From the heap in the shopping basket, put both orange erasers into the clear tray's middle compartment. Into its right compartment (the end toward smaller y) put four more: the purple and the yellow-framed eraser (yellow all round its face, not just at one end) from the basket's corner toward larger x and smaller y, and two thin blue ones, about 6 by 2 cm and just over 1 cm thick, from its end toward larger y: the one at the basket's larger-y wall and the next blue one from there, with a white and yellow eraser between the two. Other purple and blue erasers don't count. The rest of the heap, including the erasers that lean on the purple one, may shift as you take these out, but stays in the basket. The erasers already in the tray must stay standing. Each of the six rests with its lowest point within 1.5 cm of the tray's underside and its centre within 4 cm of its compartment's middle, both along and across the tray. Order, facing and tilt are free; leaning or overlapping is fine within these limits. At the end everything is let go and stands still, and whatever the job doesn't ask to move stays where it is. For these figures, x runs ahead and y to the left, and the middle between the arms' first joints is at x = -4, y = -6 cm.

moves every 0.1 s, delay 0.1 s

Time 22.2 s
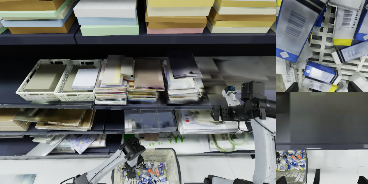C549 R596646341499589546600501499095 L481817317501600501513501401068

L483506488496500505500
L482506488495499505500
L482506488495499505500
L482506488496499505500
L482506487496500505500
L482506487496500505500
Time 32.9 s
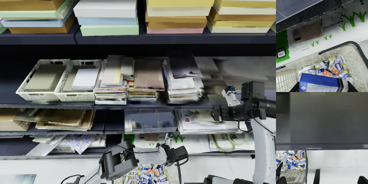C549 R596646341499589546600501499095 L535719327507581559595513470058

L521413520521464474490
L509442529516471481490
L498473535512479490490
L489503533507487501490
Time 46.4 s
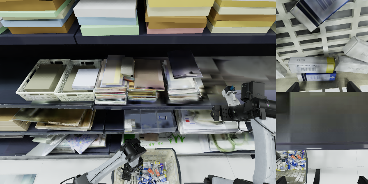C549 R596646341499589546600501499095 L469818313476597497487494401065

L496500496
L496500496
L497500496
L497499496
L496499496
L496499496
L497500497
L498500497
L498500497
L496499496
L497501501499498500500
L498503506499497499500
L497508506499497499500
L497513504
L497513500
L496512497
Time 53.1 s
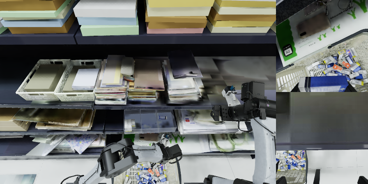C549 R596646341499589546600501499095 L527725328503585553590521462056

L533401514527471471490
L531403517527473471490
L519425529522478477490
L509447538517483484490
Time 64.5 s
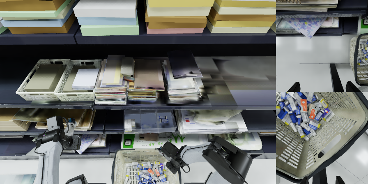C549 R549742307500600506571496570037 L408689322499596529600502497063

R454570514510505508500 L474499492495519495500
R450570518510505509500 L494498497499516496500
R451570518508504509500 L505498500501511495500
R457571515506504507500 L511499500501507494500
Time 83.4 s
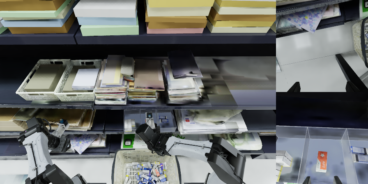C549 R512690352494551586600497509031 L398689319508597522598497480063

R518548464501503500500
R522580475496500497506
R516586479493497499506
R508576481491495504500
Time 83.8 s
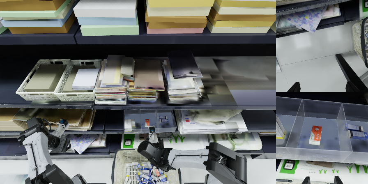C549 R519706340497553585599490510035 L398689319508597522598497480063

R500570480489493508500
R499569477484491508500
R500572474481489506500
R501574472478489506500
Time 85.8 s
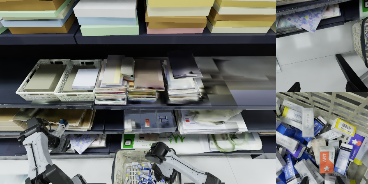C549 R534806311479594527592509539036 L398689319508597522598497480063

R501501494497499501500
R501501494497499500500
R501501494497499500500
R501501494497499500500
R501501494497499500500
R501501494497499500500
R502501494496499500500
R502501494497499500500
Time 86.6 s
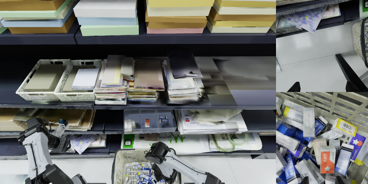C549 R534806311479594526591510540036 L398689319508597522598497480063

R502501495
R503501496
R503501496
R503501496
R503501496
R503501496
R503501496
R503501497
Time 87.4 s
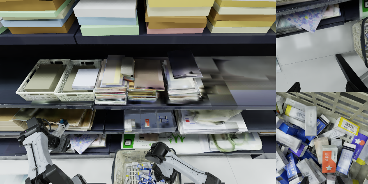C549 R533806311478594525591511540036 L398689319508597522598497480063

R504501497
R503500497
R503500498
R509509500499501499500
R515518502
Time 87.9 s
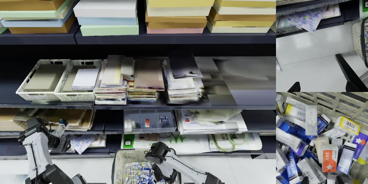C549 R533807310478594525591511540036 L398689319508597522598497480063

R513522503500502500500
R505520504
R496510506502500503500
R491502507502499503500
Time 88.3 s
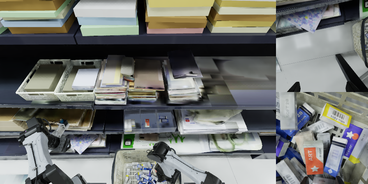C549 R539814310481595524592510537036 L398689319508597522598497480063

R494498505502499503500
R495498503
R495498503
R496499502
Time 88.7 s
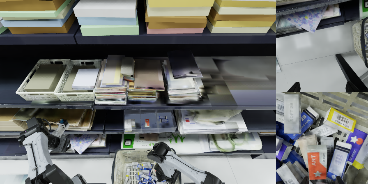C549 R538814311479595524592511539036 L398689319508597522598497480063

R497499502
R497499502
R498499502
R498499502
R498499502
R497499501
R497499501
R498500501
hold
R499500501
R498499501
R494501504
R491503507502500502500
R490507508502501503500
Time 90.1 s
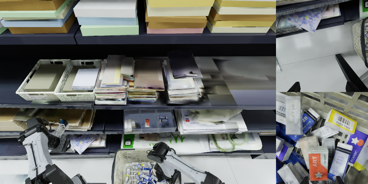C549 R537814312477594525591512539036 L398689319508597522598497480063

R494512506
R497513504
R497512503501501501500
R500507501
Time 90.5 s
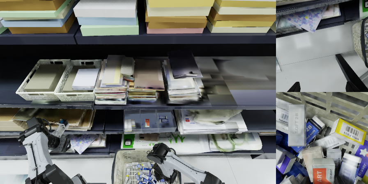C549 R534817314475593527591513539036 L398689319508597522598497480063

R502504500
R502501500
R502501500
R502501500500501500479
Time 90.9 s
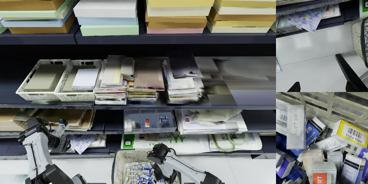C549 R533819314474593527591514539036 L398689319508597522598497480063

R502502500500501499479
R502501500500501500488
R502501500500501499491
R498499503501501500491
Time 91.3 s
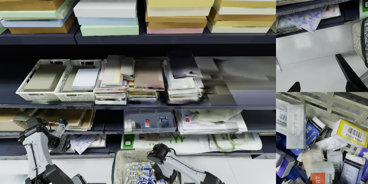C549 R533819314474593527591514539025 L398689319508597522598497480063

R494496506501501501491
R495487504
R497479502
R499467499502502501490
R498459500504503502490
R496453496504503502490
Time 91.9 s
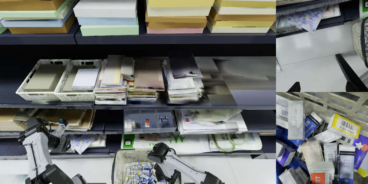C549 R536815312476593526591513539025 L398689319508597522598497480063

R493449494505503502490
R490455498505503503490
R486462503505504505490
R490480505503503504490
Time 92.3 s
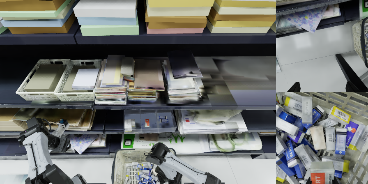C549 R538801306477594526591511540024 L398689319508597522598497480063

R497493501501502502490
R498498502
R498498502
R498498502
R498498502
R498498502
R498498502
R498498502
R499498502
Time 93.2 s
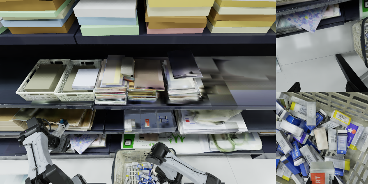C549 R537798306476593527591512539024 L398689319508597522598497480063

R499499501
hold
hold
hold
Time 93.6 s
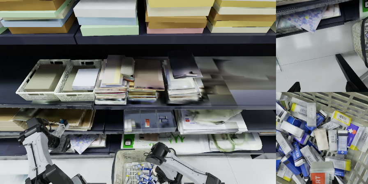C549 R537798306475593527591513538024 L398689319508597522598497480063

R497489503
R495480506
R489457513503502500490
R480440520504503500490
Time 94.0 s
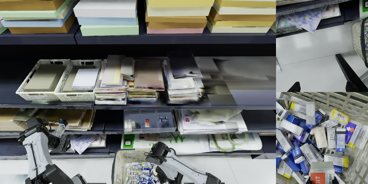C549 R537795306476594526592512538024 L398689319508597522598497480063

R477427525506505500490
R479425526507506499490
R487427522507508496490
R495430518507510493490
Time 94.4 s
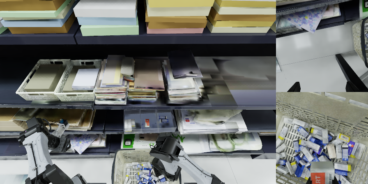C549 R527771315472590535592515535024 L398689319508597522598497480063

R498431517508513492490
R501431518509516491490
R503429519511519492490
R502425521513521493490
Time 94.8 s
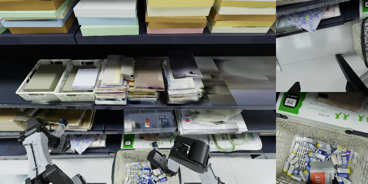C549 R521746322476585546596513526024 L398689319508597522598497480063

R504421521516522493490
R505418520518523494490
R508414516520522493490
R510411513522522493490
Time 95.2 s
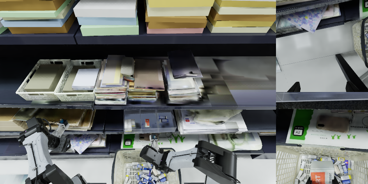C549 R516722328486577562599510510024 L398689319508597522598497480063

R512411511525520492490
R513413511527518490490
R516437521523514489490
R517458531517511489490
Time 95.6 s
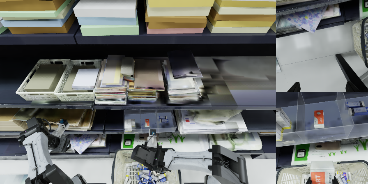C549 R513698331499562578600507496024 L398689319508597522598497480063

R515478534511507490490
R508487533507504492490
R500490525505501494490
R494489520505500497490
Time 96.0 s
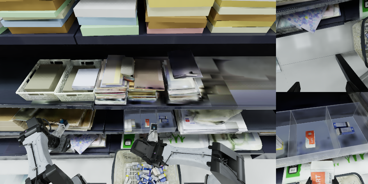C549 R518694339510555583599500488024 L398689319508597522598497480063

R494487514505500498490
R495487510504500499490
R497487508504500499490
R497487507504501499490
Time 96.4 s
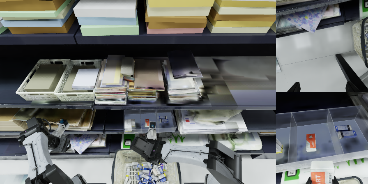C549 R517694342510554583599498489024 L398689319508597522598497480063

R497488507504501499490
R498488506504501499490
R499488506504501499490
R499488506504501499490
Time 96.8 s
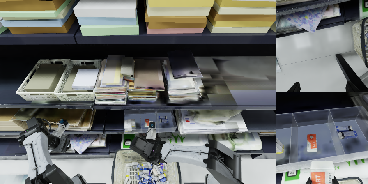C549 R516694342509554583599499490024 L398689319508597522598497480063

R499488506504501499490
R500488506504501499490
R500488506504501499490
R499489506503501499490
R499490505
R499490505
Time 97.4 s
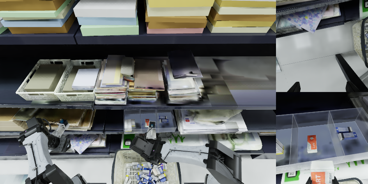C549 R516694342510553584599498490024 L398689319508597522598497480063

R500491504
R500492504
R500492504
R500492504
R500492504
R500492504
R501493504
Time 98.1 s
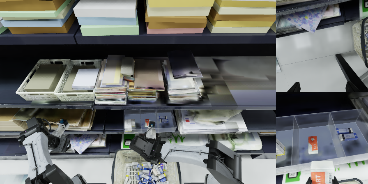C549 R515693343509553584599499490024 L398689319508597522598497480063

R502496502
R502499501
hold
hold
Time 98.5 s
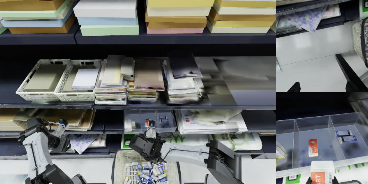C549 R515691343510552585599498489024 L398689319508597522598497480063

hold
R502504509498499500490
R503508518496498500490
R503508533497498501490
R500508541497497502490
R496515539493495502490
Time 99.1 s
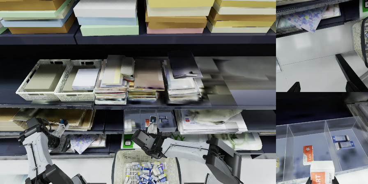C549 R519692351514552584599496486024 L398689319508597522598497480063

R492519535490493503490
R490527524484492503490
R492534515479491501490
R492534508476491502490
